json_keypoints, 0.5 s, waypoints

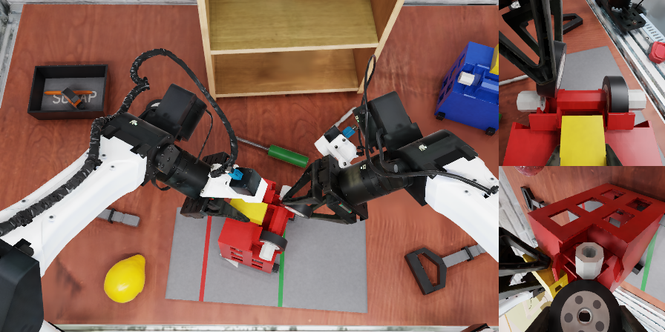R 238 -62 156, -11 74 -66, -22 -67 -71, 52. L 236 25 146, -27 -75 -61, -94 33 0, 30. Camera 22 22 855, 37 0 -93, 0 -100 0
{"right": {"points": [251.5, -151.1, 234.9, 245.7, -38.1, 181.2, 230.1, -85.9, 130.1]}, "left": {"points": [268.2, 114.6, 219.6, 212.9, 33.4, 146.3, 259.9, 16.7, 146.3]}}

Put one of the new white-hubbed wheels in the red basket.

{"right": {"points": [262.1, -146.6, 226.8, 241.5, -47.5, 160.6, 234.3, -68.5, 138.7]}, "left": {"points": [266.8, 112.3, 218.9, 224.6, 28.4, 143.6, 243.3, 21.5, 143.4]}}
